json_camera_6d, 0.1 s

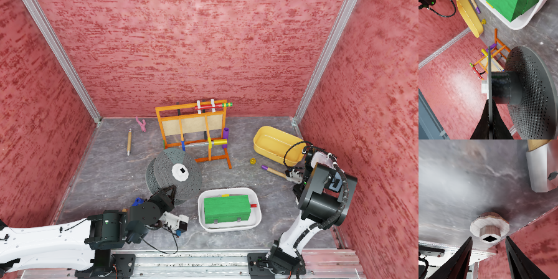R 402 249 878, 13 77 62, 88 -38 29, 53. L -121 163 696, 41 -45 79, -62 50 60, 3. Camera 883, 0 -63 -77
{"right": {"position": [0.402, 0.249, 0.878], "rotation": [-0.464, -0.505, 0.728, 0.876, -0.382, 0.293], "gripper": 0.053}, "left": {"position": [-0.121, 0.163, 0.696], "rotation": [0.666, 0.742, 0.074, -0.623, 0.499, 0.602], "gripper": 0.003}}

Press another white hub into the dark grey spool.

{"right": {"position": [0.402, 0.252, 0.886], "rotation": [-0.465, -0.504, 0.727, 0.877, -0.371, 0.304], "gripper": 0.054}, "left": {"position": [-0.121, 0.163, 0.696], "rotation": [0.666, 0.742, 0.074, -0.623, 0.499, 0.602], "gripper": 0.000}}
